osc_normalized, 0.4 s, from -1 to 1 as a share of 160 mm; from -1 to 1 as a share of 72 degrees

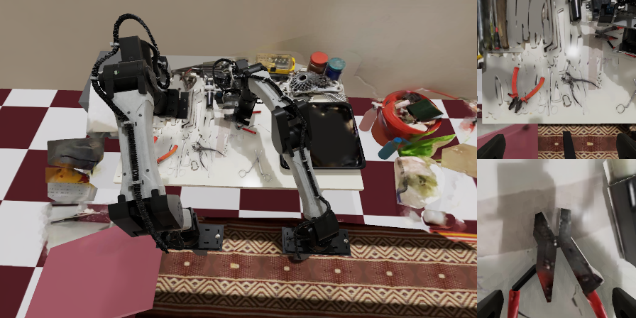R 462 51 21, 4 20 -98, 98 -20 0, 94. L 273 243 295, 44 0 -90, -1 -100 0, 94. Camera -165 26 846, 47 3 -88, 4 -100 -2

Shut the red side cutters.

[-0.005, 0.000, -0.065, -0.005, 0.012, -0.001, -1.00, 0.000, 0.000, 0.000, 0.000, 0.000, 0.000, -1.00]
